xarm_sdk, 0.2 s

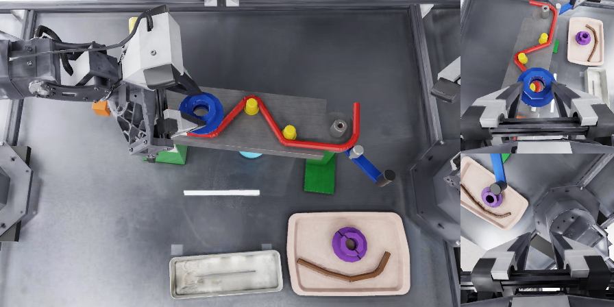R -4 -351 239, 1 0 -100, 65 -76 1, 28. L 71 27 269, 9 -68 -73, -99 -14 0, 40. Camera -151 -22 794, 29 1 -96, 0 -100 -1
right.set_servo_cartesian([-3.8, -351.1, 239.1, 179.6, -0.2, 40.6])
right.set_gripper_position(418)
left.set_servo_cartesian([70.9, 27.3, 269.1, 179.8, -42.9, -82.0])
left.set_gripper_position(589)

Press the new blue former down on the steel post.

right.set_servo_cartesian([-3.8, -351.0, 239.2, 179.6, -0.2, 40.5])
right.set_gripper_position(421)
left.set_servo_cartesian([71.8, -8.9, 275.2, 180.2, -44.9, -81.8])
left.set_gripper_position(0)
